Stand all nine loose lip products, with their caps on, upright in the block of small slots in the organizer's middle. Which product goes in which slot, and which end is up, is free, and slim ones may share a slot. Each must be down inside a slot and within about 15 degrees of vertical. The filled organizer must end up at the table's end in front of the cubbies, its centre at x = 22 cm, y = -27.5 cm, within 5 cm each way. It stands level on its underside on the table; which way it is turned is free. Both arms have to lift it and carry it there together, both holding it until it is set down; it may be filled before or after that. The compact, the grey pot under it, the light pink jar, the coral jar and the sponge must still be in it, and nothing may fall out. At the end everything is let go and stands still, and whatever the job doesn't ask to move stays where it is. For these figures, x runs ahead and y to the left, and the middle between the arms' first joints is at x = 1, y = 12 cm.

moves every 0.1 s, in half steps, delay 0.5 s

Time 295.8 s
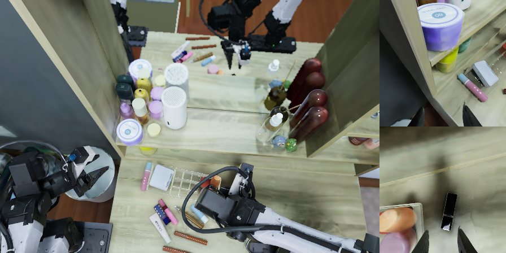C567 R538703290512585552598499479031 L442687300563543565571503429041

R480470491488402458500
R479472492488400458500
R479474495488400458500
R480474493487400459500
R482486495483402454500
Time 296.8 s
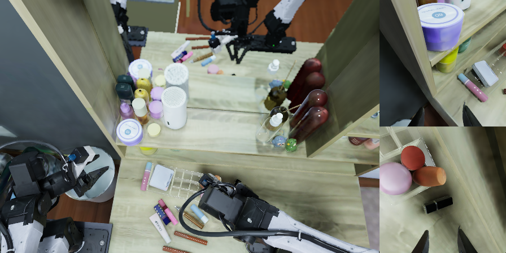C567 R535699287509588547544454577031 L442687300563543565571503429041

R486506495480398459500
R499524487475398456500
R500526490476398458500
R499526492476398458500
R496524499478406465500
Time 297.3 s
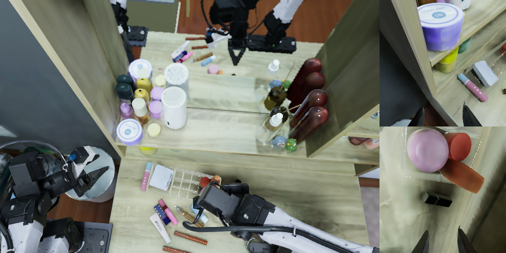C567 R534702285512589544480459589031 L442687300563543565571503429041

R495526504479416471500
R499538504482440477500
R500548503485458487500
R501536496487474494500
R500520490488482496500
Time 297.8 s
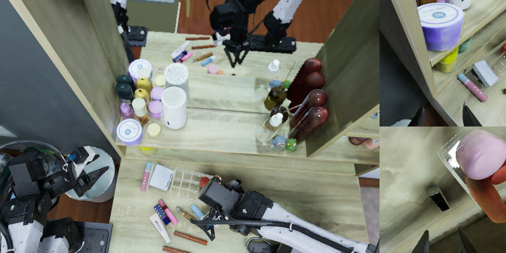C567 R535706285512590541427480565031 L442687300563543565571503429041

R492508490490488500500
R491506491490492503500
R490504490492494504500
R490504490494494505500
R491502491495496504500
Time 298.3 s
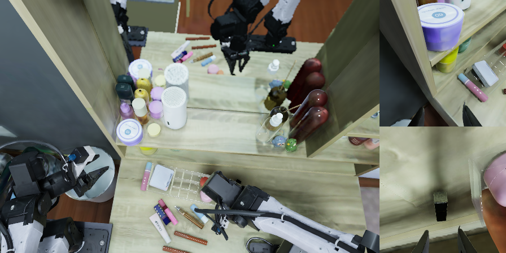C567 R537713286513591539412492547031 L442687300563543565571503429041

R495502494
R496500495
hold
hold
hold
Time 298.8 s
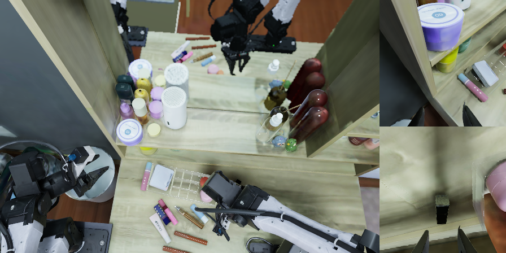C567 R537713285511592537411493545031 L442687300563543565571503429041

R499508502499506502500
R498518503499510502500
R496534502495510497500
R500548500491508491500
R504548498490506490500
R504540498491504491500
R504524498495504497500
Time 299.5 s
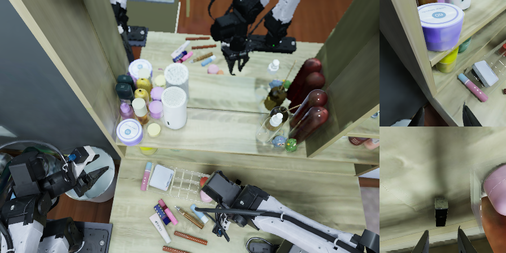C567 R536714285510593536411492545031 L442687300563543565571503429041

R503514500
R503506500
R503506500
R504506501
R504506501
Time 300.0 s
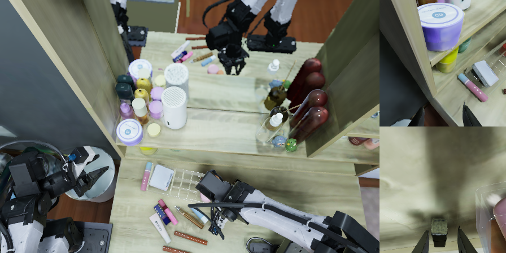C567 R535722285516594531412500547031 L442687300563543565571503429041

R503504500
hold
hold
hold
hold
R500500500500500500479
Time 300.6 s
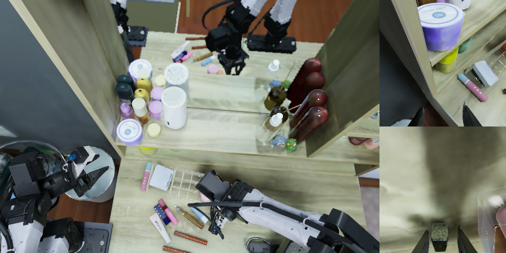C567 R536722285516594530412500548031 L442687300563543565571503429041

R500500500500500500479
R500500500500500500489
R500500500500500500493
R498488503503500502493
R494476505507500507493
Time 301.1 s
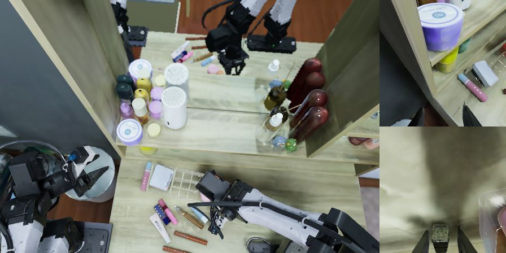C567 R536723285516594530412500548021 L442687300563543565571503429041

R493452500509500511490
R492432494512500514490
R473402483517510517490
R447378475521520522490
R419374490531540529490
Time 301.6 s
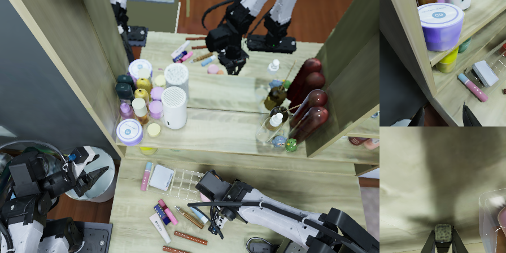C567 R536722285516594530413499548017 L442687300563543565571503429041

R411382505539560535490
R422406514543576540490
R433422519545584544490
R439432523546588552490
R437436527549586562490
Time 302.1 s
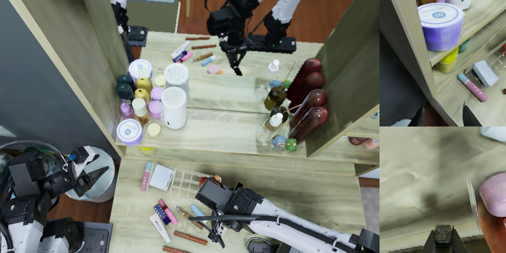C567 R531706279512593535415491552017 L442687300563543565571503429041

R440444526549584566490
R442450523548580568490
R439454523547578575490
R439454523548574578490
R456472521545570576490
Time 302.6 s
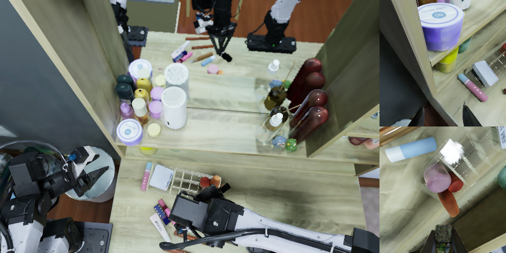C567 R517694282510585551452459578017 L442687300563543565571503429041

R471488516544566573490
R474490516543562574490
R475492514542560576490
R470486518540556582490
R470484518541554585490
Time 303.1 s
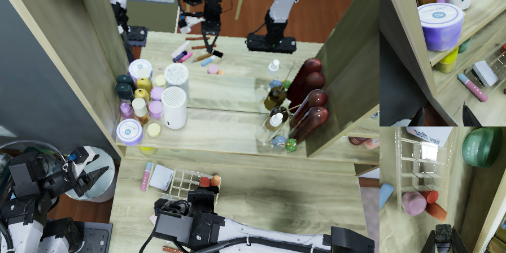C567 R507690285506574567510433573017 L442687300563543565571503429041

R476486517538552585490
R479488519537548587490
R493492537538550588490
R508494555538552585490
R521498561533546567490
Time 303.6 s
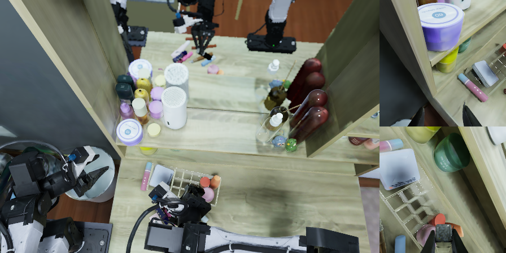C567 R501691288500560580566440545017 L442687300563543565571503429041

R530500565528538551490
R530508551520526527490
R531518536514516508490
R523512519510510497490
R518500510509506491490
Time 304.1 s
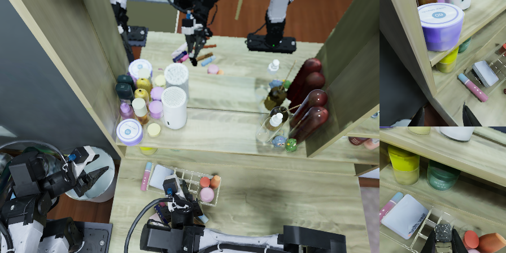C567 R499693295496543590598485512017 L442687300563543565571503429041

R510488507509504494490
R510488507509504494490
R511488505509506494490
R511488505509506494490
R507490505506504495490
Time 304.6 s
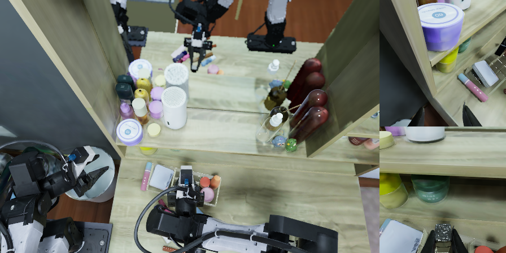C567 R503697301499538592600499501017 L442687300563543565571503429041

R505492503
R502494501
R500496500
R497496500
R496496499
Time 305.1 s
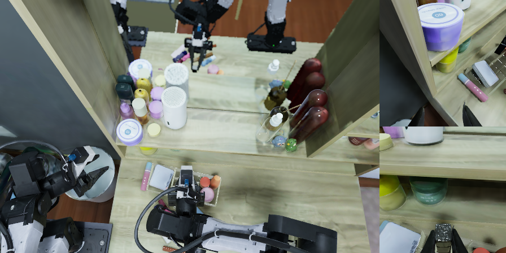C567 R503696301501536593600497500017 L442687300563543565571503429041

R496496499
R494496501
R494496501
R494496501
R494496501
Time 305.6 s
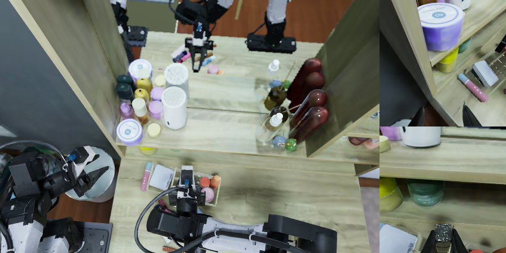C567 R504696302503535594600495499017 L442687300563543565571503429041

R494496501
R494496501501500506490
R496498502
R497504500501502506490
R500510500
R503522500499504502490
R503532500
R502538501498506503490
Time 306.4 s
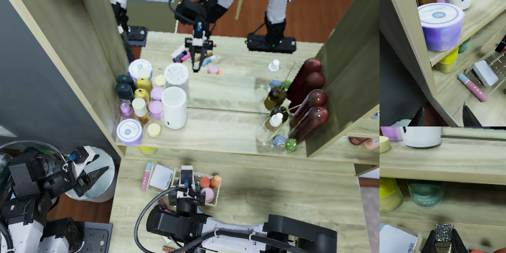C567 R504695302502534594600496499017 L442687300563543565571503429041

R500538500499506504490
R499538502501506506490
R499536502501504506490
R502528501502504504490
R504522501
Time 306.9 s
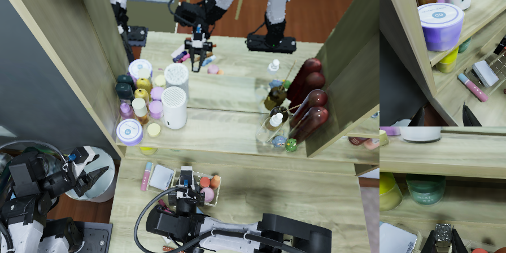C567 R504699302504535594600495498017 L442687300563543565571503429041

R504514501
R504508501
R504506501
R506504502
R504504501
